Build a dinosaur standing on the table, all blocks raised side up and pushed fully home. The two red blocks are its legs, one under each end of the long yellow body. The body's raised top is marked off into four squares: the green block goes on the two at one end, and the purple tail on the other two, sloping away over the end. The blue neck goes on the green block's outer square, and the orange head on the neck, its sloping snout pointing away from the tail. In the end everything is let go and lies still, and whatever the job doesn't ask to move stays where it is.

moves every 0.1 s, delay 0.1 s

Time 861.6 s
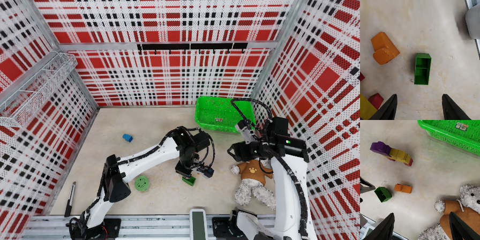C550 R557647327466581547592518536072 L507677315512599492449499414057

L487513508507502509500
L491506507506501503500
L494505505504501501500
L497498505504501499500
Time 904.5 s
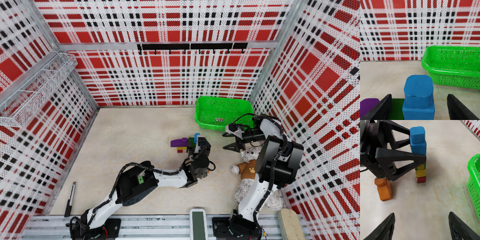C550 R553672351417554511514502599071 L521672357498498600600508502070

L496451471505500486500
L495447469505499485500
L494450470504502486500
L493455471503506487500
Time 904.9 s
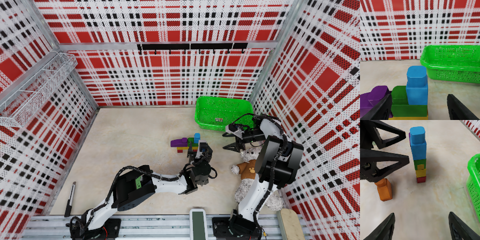C550 R553672351417554511514502599071 L521669349500499600600509500070

L490466475500514491486
L489476478497521493486
L490486480494530495492
L494492480492536495500
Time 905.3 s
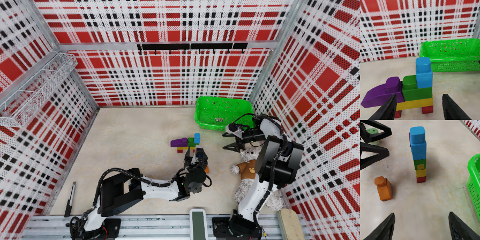C550 R553672351417554511514502599071 L516669340512504599598516488057

L499496480490539496500
L500497483489540496500
L502496483489540496500
L504496481490540496500
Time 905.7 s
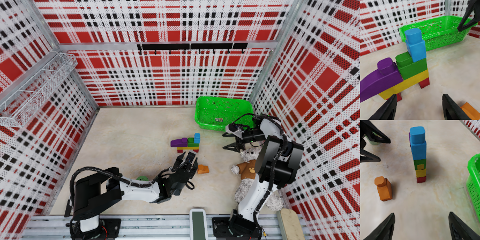C550 R553672351417554511514502599071 L510678335543522587585520452057

L506495479491540496500
L507494478492540497500
L507494477492541497500
L508493477493541498500
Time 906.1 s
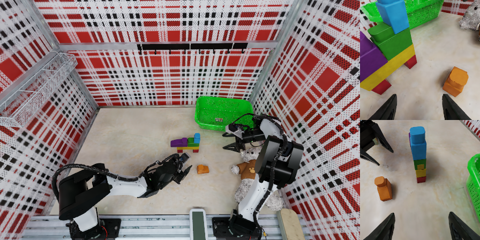C550 R553672351417554511514502599071 L506687331564539567567516427057

L512493477494541498500
L515494477494541498500
L524489483496537497500
L531486490498532496500
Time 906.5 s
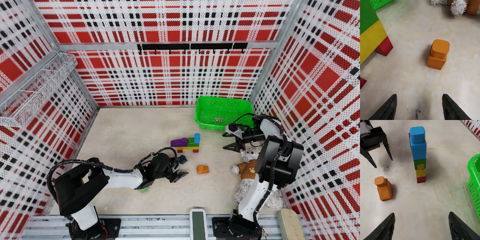C550 R553672351417554511514502599071 L504696326579553531533505406057

L534486494500523494500
L533487496502516493500
L527485500504509492500
L525481503505506491500
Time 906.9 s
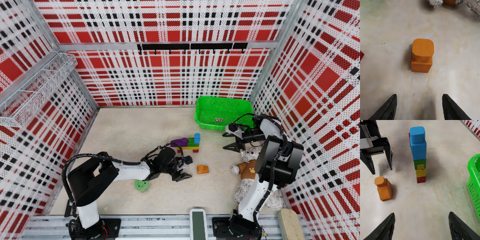C550 R553672351417554511514502599071 L510701324581558511514499401057

L521474504506504490500
L521469504506504489500
L519468505507503489500
L518469505507503489500
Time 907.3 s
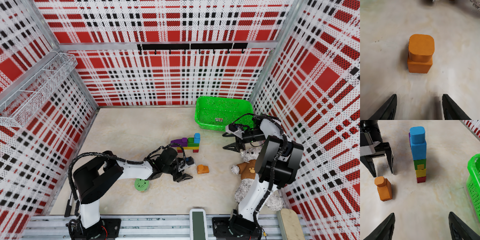C550 R553672351417554511514502599071 L511703323580559509513498401057

L518469505507503489500
L517469505507503489500
L516471506506503489500
L513475505506502491500
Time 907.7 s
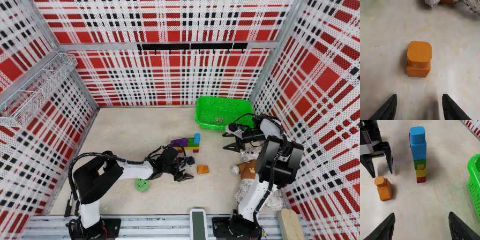C550 R553672351417554511514502599071 L513701324582556509511499401057

L508481504504501493500
L505487503503500496500
L502491502502500497500
L501493501
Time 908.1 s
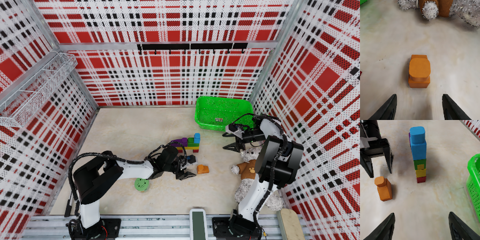C550 R553672351417554511514502599071 L516697325585551509510502400057

L500494501
L499497500
hold
L499502500
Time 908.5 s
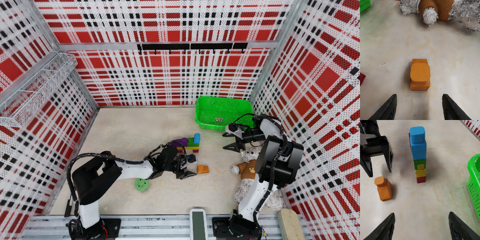C550 R553672351417554511514502599071 L516695325586549510510503401057

L498503499
L498503499
L498503499
L498503499
L498503499
L499503500
L498503499
L507507500
L513510501
L518512502499499501500
L516512504
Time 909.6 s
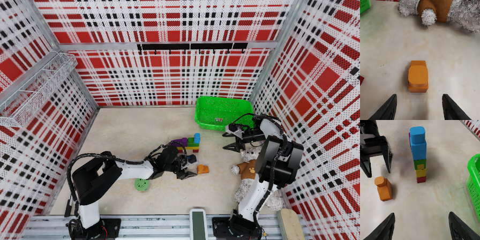C550 R553672351417554511514502599071 L518695324587549509508503400057

L513515506499497502500
L511514507499497502500
L512514508500497501500
L512514507
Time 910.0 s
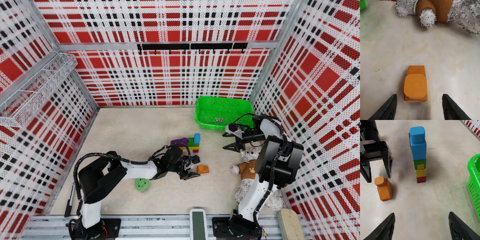C550 R553672351417554511514502599071 L521696324587549509508503400057

L510514506
L511513506
L511512506
L510512506
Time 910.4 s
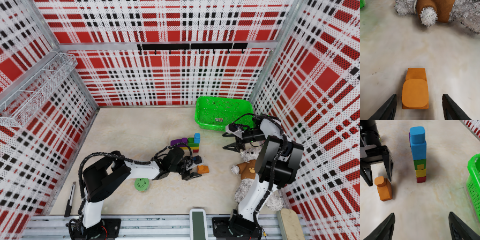C550 R553672351417554511514502599071 L524698325586549509508503400057

L508511506499498501482
L505510506499498501482
L504509506499498501490
L504510505
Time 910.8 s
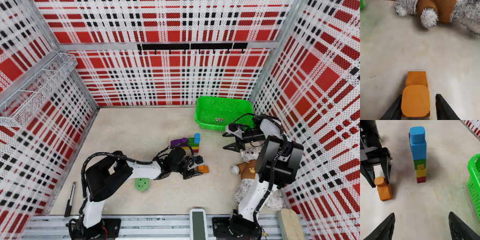C550 R553672351417554511514502599071 L525698325587549509509503400040

L503510505
L502510504
L501506503500498501460
L501501502501499500460
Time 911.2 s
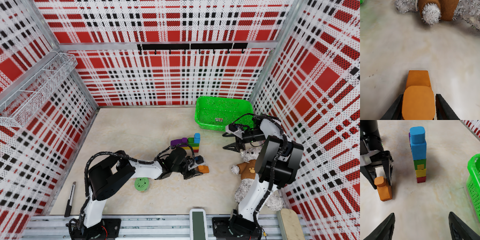C550 R553672351417554511514502599071 L526700326586550509509502400040

L501499501501499500469
L501499500501500500469
L501499500500500500469
hold
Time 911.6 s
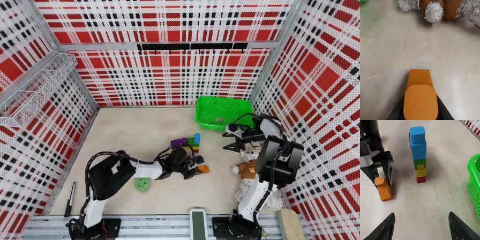C550 R553672351417554511514502599071 L526701326586551511511503401031

hold
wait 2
L501481500502501498490
L502461501503501495490
L499448501503501496490
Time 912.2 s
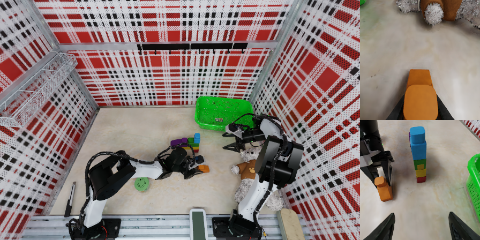C550 R553672351417554511514502599071 L526701326586550511511503401031

L496436500503501496490
R496498497501503501500 L490426502502502496490
R493496493501507503500 L483427503501503498490
R488493489502512505500 L476430505499504501490
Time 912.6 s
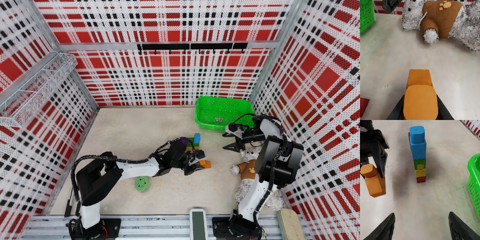C550 R553673351417554511515503599071 L526684327588546512511505401031

R486484488505515506500 L470431510498505503490
R485477491508518506500 L469432514497506504490
R485477494509519507500 L469434514496507504490
R486481496508518508500 L472442513496507505490
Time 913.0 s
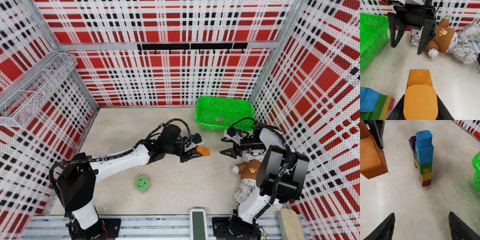C550 R549672344417551522528505596071 L521661334589545511510506401031

R488483499507516508500 L474449513495507505490
R491487503506513507500 L479461513495508505490
R492490504506510506500 L484474515494508506490
R494494506506507505500 L490495517492507507490
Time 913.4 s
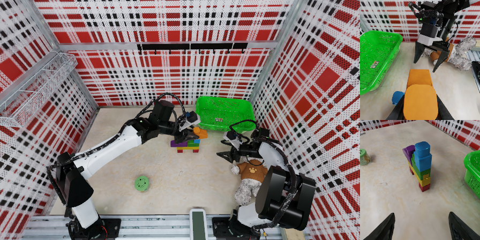C550 R546669341419546537543504590071 L517638343590543510507508401031

R495497505506504504500 L494505517491506508490
R496496505506502503500 L502517518492506507490
R496493504506500502500 L509523520493506505490
R496491503506499501500 L511538514493506504490
